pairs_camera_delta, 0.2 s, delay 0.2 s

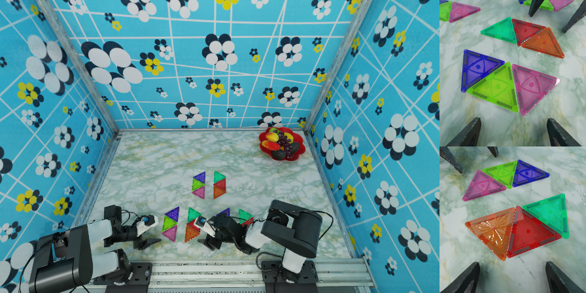R -67 359 850, -73 20 65, 34 -72 60, 71. L -265 356 848, 74 20 64, 34 72 -61, 71. Camera 898, 0 -64 -77

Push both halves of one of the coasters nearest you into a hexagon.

R: position x=-8 y=-2 z=+1 rotation rx=+1.1 ry=-3.7 rz=+1.7 grip=-1 | L: position x=+10 y=+0 z=+6 rotation rx=+1.3 ry=+3.0 rz=-2.4
